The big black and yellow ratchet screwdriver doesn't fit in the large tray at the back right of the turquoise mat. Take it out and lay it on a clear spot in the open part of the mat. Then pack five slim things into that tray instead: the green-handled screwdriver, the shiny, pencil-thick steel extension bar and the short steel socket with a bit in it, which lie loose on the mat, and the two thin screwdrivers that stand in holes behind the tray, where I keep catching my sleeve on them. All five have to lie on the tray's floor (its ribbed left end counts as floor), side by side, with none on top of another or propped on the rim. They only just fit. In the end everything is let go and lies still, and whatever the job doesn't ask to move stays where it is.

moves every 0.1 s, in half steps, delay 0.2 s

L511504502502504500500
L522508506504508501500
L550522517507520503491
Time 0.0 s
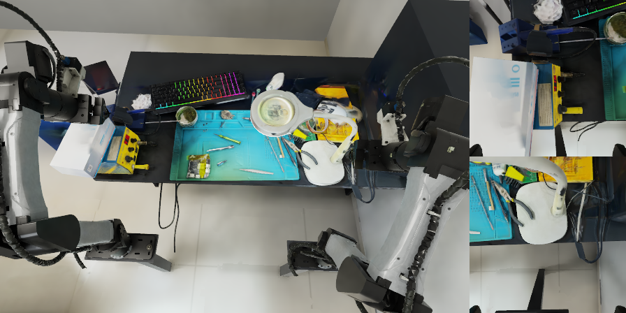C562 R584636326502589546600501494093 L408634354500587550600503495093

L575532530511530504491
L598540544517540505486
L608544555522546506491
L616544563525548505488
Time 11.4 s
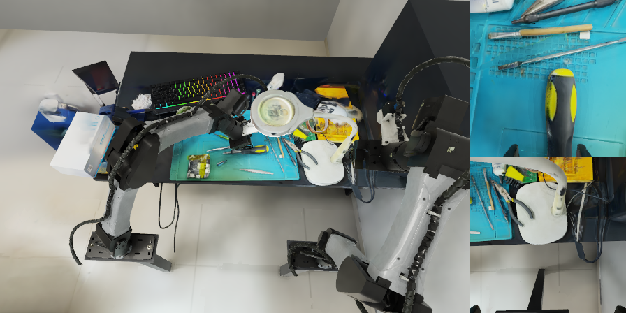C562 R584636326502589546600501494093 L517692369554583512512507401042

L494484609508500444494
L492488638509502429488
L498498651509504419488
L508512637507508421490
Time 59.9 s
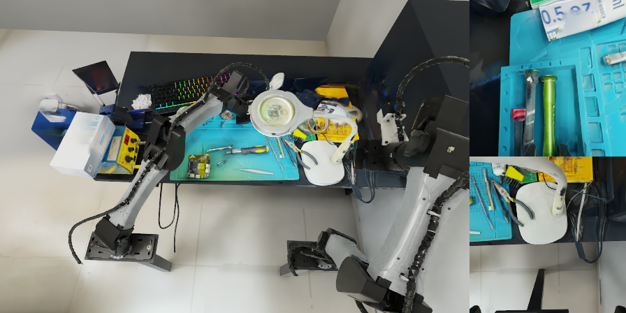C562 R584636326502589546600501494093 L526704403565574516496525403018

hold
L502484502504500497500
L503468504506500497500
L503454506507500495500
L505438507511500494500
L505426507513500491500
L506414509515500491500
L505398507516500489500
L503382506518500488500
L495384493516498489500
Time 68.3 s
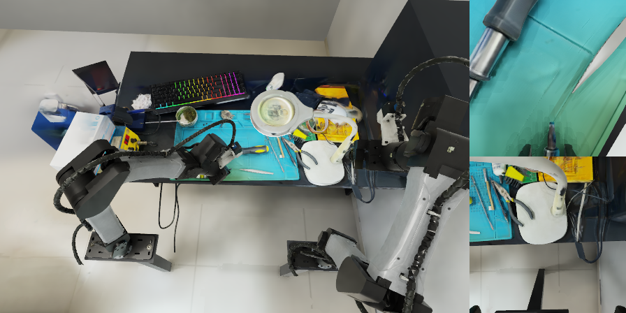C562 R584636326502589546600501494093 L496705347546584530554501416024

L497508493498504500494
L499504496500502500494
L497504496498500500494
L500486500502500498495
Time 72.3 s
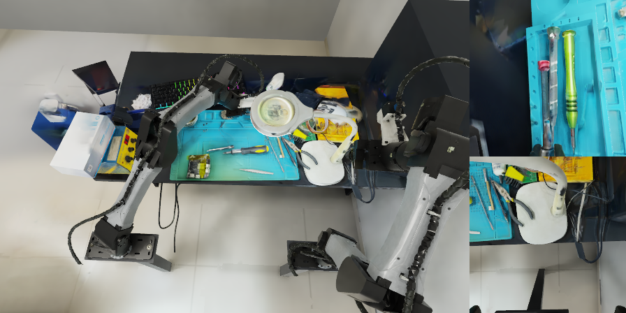C562 R584636326502589546600501494093 L515697407556579524494533406010

hold
hold
hold
hold
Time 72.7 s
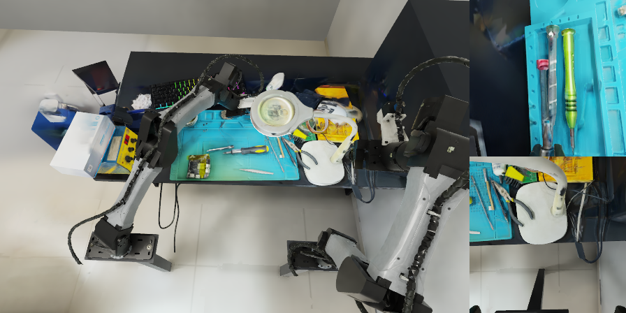C562 R584636326502589546600501494093 L515698406556579524494532405010

L502510498500496500500
L501522496498494500500
L501530496496494503500
L502522498498494502500
L505510503502494500500
L503508504
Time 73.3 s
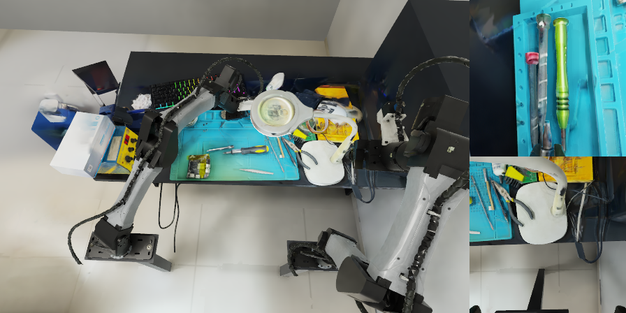C562 R584636326502589546600501494093 L515702405555581522495529404010

L501508504
L501504504
L503500504
L503502504
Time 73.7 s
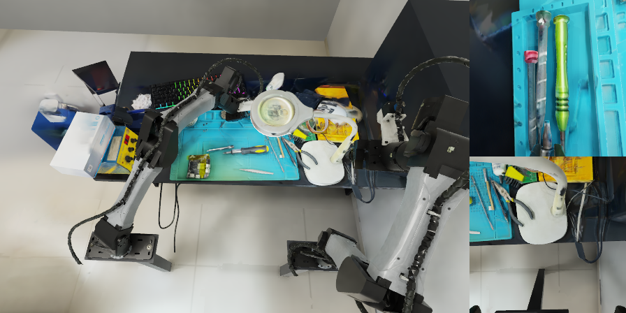C562 R584636326502589546600501494093 L515703406555581522496529404010

hold
L501496504
L500494502502500502514
L502494500500500500507
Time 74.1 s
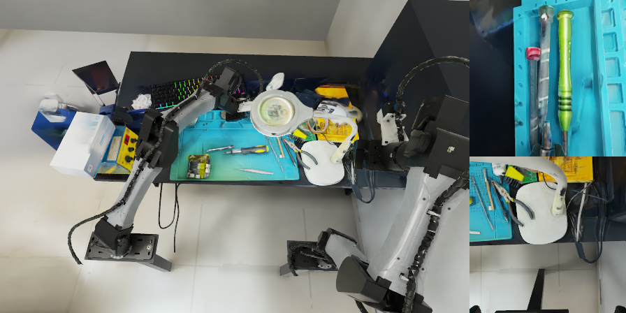C562 R584636326502589546600501494093 L514704406554581523498529404010

L502496498
L502494498
L504480499502500500500
L504464501506500497500
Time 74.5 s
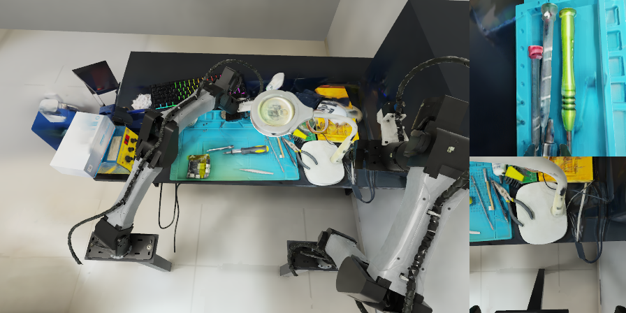C562 R584636326502589546600501494093 L514704407554581524498530405018

L505446503507500495500
L503430504509500494500
L499420506511500492500
L497414507513500491500
L489418504513500491500
L480430504511502494500
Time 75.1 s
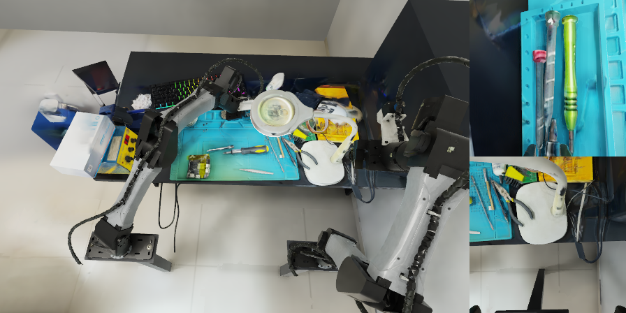C562 R584636326502589546600501494093 L515701407555580526498532405018

L480448502507502495500
L483460505507502495500
L485468507505502495500
L487470509505502495500
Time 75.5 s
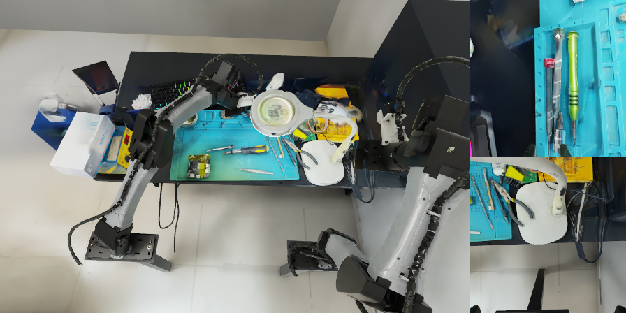C562 R584636326502589546600501494093 L514694406556578528499534406018

L491466508507502495500
L493464507507502495500
L493464507505502495500
L493462507507502495500
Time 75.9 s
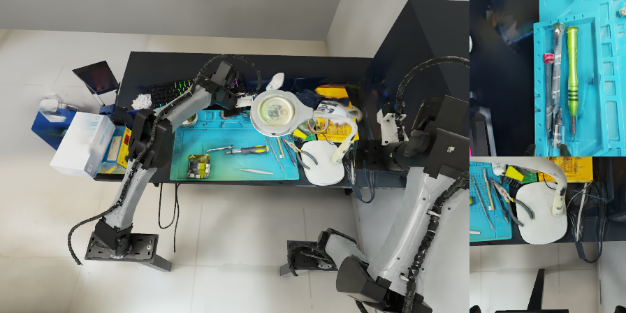C562 R584636326502589546600501494093 L513695406555578528499534406018

L495464507505502495500
L497472505505502495500
L500486502
hold
